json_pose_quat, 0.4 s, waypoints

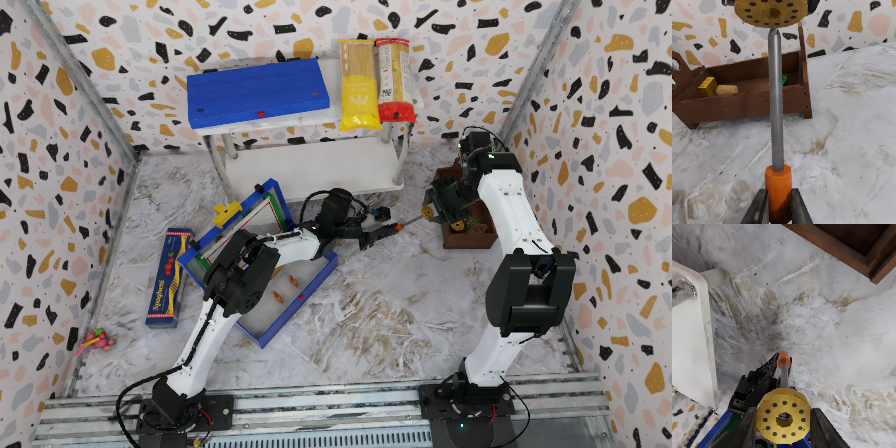R 390 -262 168, 24 34 -91, -88 -33 -36, 36. L 406 -189 71, 9 -96 -27, -98 -4 -19, 15. Camera -121 -12 949, 53 -3 -85, -5 -100 0
{"right": {"position": [0.390, -0.262, 0.168], "rotation": [0.215, -0.814, 0.540, -0.008], "gripper": 0.036}, "left": {"position": [0.406, -0.189, 0.071], "rotation": [0.360, 0.534, -0.593, 0.484], "gripper": 0.015}}

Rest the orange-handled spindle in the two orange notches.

{"right": {"position": [0.389, -0.259, 0.165], "rotation": [0.210, -0.819, 0.534, 0.001], "gripper": 0.000}, "left": {"position": [0.406, -0.189, 0.072], "rotation": [0.359, 0.533, -0.593, 0.485], "gripper": 0.000}}
